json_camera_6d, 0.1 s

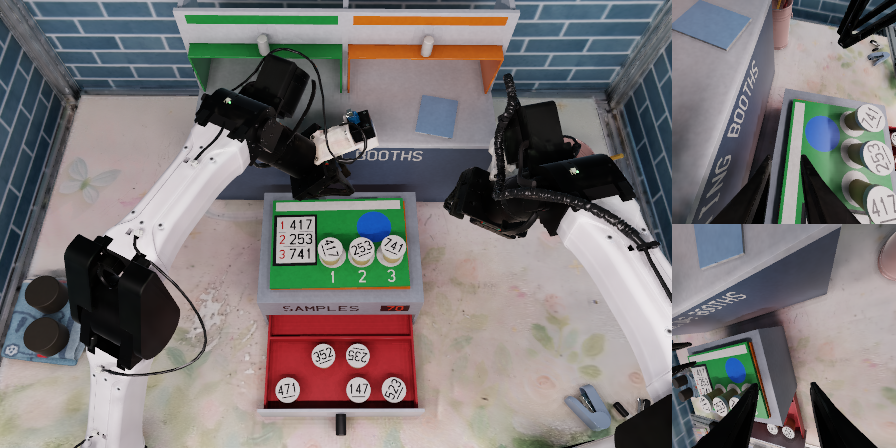R 191 -22 765, -27 8 96, 91 35 22, 53. L 14 -65 802, 67 30 68, 15 84 -52, 31. Camera 867, -1 -45 -89
{"right": {"position": [0.191, -0.022, 0.765], "rotation": [0.321, -0.933, 0.162, 0.909, 0.351, 0.223], "gripper": 0.053}, "left": {"position": [0.014, -0.065, 0.802], "rotation": [0.723, -0.453, -0.521, 0.150, 0.840, -0.522], "gripper": 0.031}}

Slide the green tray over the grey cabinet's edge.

{"right": {"position": [0.215, -0.036, 0.772], "rotation": [0.541, -0.826, 0.159, 0.800, 0.564, 0.205], "gripper": 0.054}, "left": {"position": [0.019, -0.055, 0.806], "rotation": [0.723, -0.461, -0.515, 0.124, 0.819, -0.560], "gripper": 0.030}}
